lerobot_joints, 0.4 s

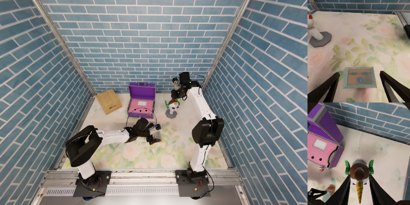R joints 7 114 117 -62 -6 -10, 489 -230 228, 50 17 -85, 31 -95 -1, 42. L joints -50 107 55 12 23 18, 251 -99 69, 16 -79 -59, -98 -20 0, 89. Camera -54 -58 801, 64 -1 -77, -1 -100 1
{"right_j1.pos": 6.8, "right_j2.pos": 113.6, "right_j3.pos": 117.3, "right_j4.pos": -61.8, "right_j5.pos": -6.1, "right_j6.pos": -10.2, "right_grip.pos": 46, "left_j1.pos": -49.9, "left_j2.pos": 106.7, "left_j3.pos": 55.0, "left_j4.pos": 12.1, "left_j5.pos": 22.9, "left_j6.pos": 17.7, "left_grip.pos": 98}

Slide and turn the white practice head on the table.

{"right_j1.pos": 7.0, "right_j2.pos": 112.2, "right_j3.pos": 110.0, "right_j4.pos": -56.2, "right_j5.pos": -5.8, "right_j6.pos": -10.2, "right_grip.pos": 46, "left_j1.pos": -49.8, "left_j2.pos": 110.4, "left_j3.pos": 53.1, "left_j4.pos": 17.6, "left_j5.pos": 22.8, "left_j6.pos": 17.7, "left_grip.pos": 99}
